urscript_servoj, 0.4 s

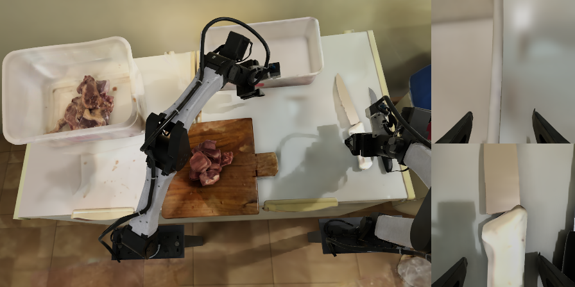R joints -21 84 32 -18 -22 -18, 276 -344 23, 44 24 -87, 8 -97 -23, 75. L joints -31 149 135 -50 25 56, 480 -61 67, 14 -57 -81, -99 0 -17, 63. Camera 3 -15 901, 32 12 -94, -3 -99 -14
servoj([-0.3614, 1.4689, 0.5587, -0.3075, -0.3857, -0.3110]) # right
rq_move(47) # right
servoj([-0.5436, 2.5972, 2.3596, -0.8679, 0.4414, 0.9815]) # left
rq_move(79) # left

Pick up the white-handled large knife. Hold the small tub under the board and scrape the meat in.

servoj([-0.3547, 1.4779, 0.5508, -0.3073, -0.3713, -0.3082]) # right
rq_move(164) # right
servoj([-0.5432, 2.5936, 2.3648, -0.8706, 0.4407, 0.9827]) # left
rq_move(197) # left
